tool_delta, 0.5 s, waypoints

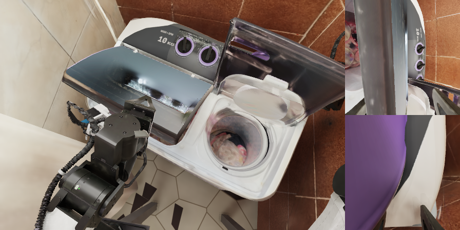R 362 598 254, -44 86 25, 54 4 84, 47. L -107 484 167, 13 59 80, 30 -79 54, 74. Camera 1102, -7 95 31, 100 7 0

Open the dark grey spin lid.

R514488490504510499499 L499456511500501500513
